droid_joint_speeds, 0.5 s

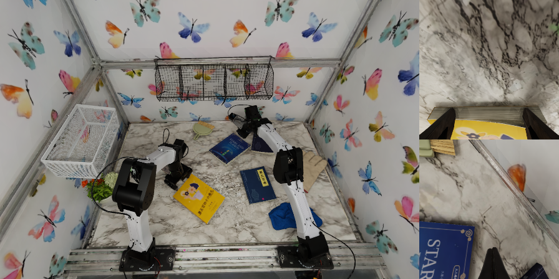R joints 17 155 144 -39 -5 -36, 637 -123 56, 59 25 -77, 68 -66 31, 0. L joints -16 111 74 -55 7 -68, 318 196 26, -6 -9 -99, 79 -62 1, 79. Camera -122 64 878, 64 -1 -77, -2 -100 0

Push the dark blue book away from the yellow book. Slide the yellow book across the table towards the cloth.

[0.00, 0.00, -0.01, 0.00, 0.00, 0.00, 1.00, -0.26, -0.08, -0.11, 0.06, 0.05, -0.24, 0.15]
